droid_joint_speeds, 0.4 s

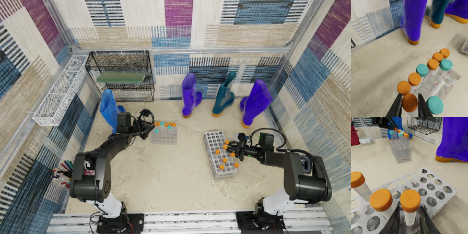R joints -11 91 32 13 -67 -45, 322 -210 94, 44 85 -30, 89 -46 0, 27. L joints -3 94 54 5 36 23, 431 186 139, 62 -61 -48, -70 -72 1, 20. Camera -114 60 889, 62 0 -78, -2 -100 -1

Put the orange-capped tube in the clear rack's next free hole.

[0.00, 0.00, 0.00, 0.00, 0.00, 0.00, 0.71, 0.00, 0.00, 0.00, 0.00, 0.00, 0.00, 0.80]
